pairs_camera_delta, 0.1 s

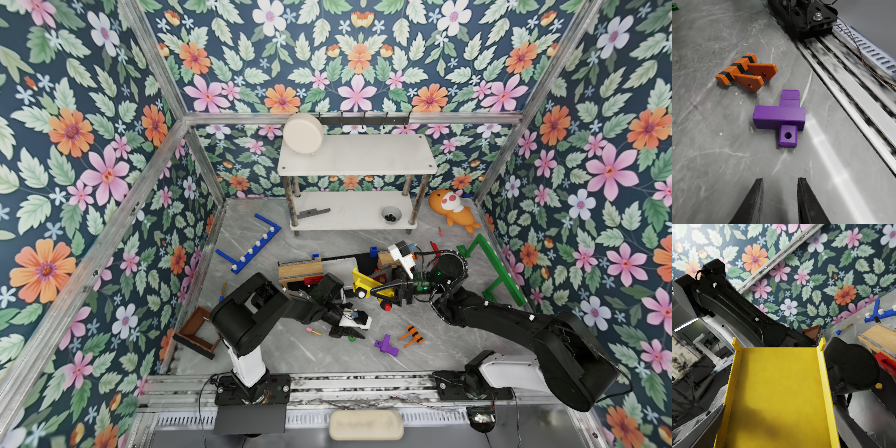R 96 159 711, -100 4 -5, -6 -25 97, 68. L 81 333 844, 81 55 22, -36 75 -56, 25. Camera 908, 0 -63 -78

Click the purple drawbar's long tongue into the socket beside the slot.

R: position x=+0 y=+0 z=+0 rotation rx=+0.1 ry=+0.0 rz=+0.0 grip=-16 | L: position x=+11 y=+7 z=-3 rotation rx=-2.1 ry=+3.0 rz=+2.7
